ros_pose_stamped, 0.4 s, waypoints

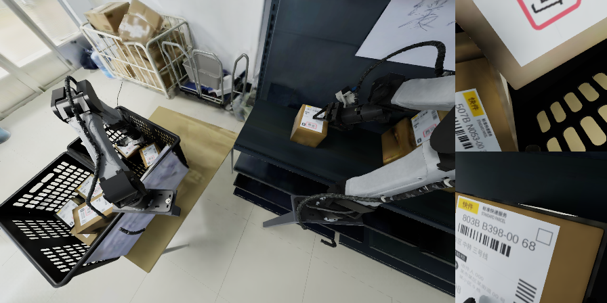R 329 -346 81, 44 42 -79, -7 -86 -50, 70. L 380 551 -193, 20 4 -98, 87 46 20, 0. Camera -84 -4 552, 48 5 -88, 5 -100 -3
right_pose: {position: {x: 0.3288, y: -0.3456, z: 0.0809}, orientation: {x: -0.942, y: 0.091, z: -0.211, w: 0.245}}
right_gripper: {position: 0.0699}
left_pose: {position: {x: 0.3795, y: 0.5512, z: -0.1933}, orientation: {x: 0.517, y: 0.849, z: 0.070, w: 0.078}}
left_gripper: {position: 0.0000}

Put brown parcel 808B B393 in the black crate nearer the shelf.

right_pose: {position: {x: 0.3604, y: -0.2858, z: 0.0857}, orientation: {x: -0.940, y: -0.009, z: -0.202, w: 0.275}}
right_gripper: {position: 0.0697}
left_pose: {position: {x: 0.3810, y: 0.5536, z: -0.2380}, orientation: {x: 0.526, y: 0.842, z: 0.087, w: 0.079}}
